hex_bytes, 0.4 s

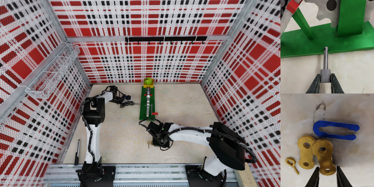R 116 785 207, -5 100 1, 99 5 -15, 28. L -79 759 524, 87 48 7, -6 25 -97, 18. Camera 806, -1 77 64, 100 1 0

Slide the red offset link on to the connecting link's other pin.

7D28008777967FA99BDEB800800800800800800F8B
